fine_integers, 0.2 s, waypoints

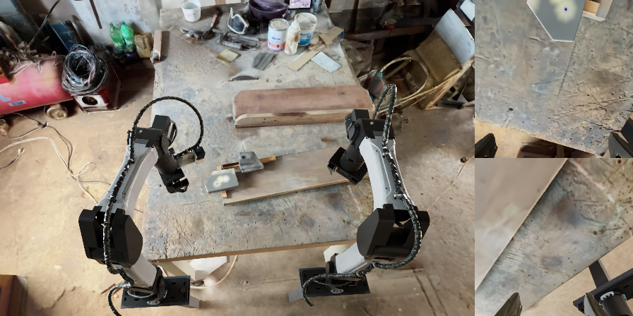R 278 -316 192, -1 0 -100, -69 -72 1, 53. L 315 197 173, 4 -14 -99, -92 -40 2, 93. Camera -87 18 975, 50 -2 -87, -5 -100 -1
27821,-31559,19178,29075,-11752,-134,5310,31540,19681,17314,25470,-16658,1728,9260

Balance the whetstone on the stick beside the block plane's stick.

27803,-31552,19187,29074,-11750,-143,5428,28889,23530,17078,27054,-15904,-85,9302
